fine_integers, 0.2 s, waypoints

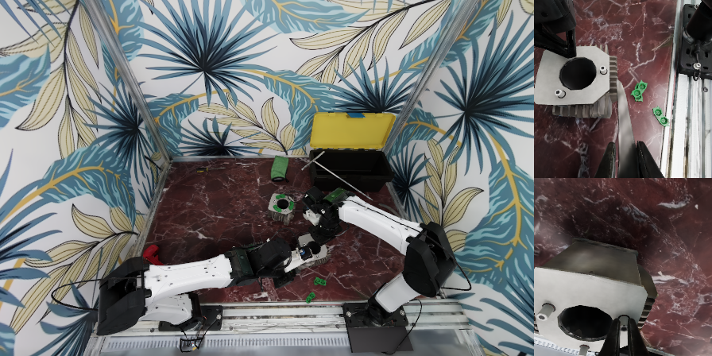R 221 -143 107, -5 -2 -100, 47 -88 -1, 7. L 117 -37 139, 16 -69 -70, -97 -24 2, 17. Camera -102 69 880, 62 -2 -78, -2 -100 1
22130,-14324,10738,30385,7679,-812,696,11661,-3678,13909,19926,-15424,8200,1713

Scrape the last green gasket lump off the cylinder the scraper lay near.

22646,-14178,10423,30362,7624,-533,0,11670,-3779,14082,20038,-15453,8121,0
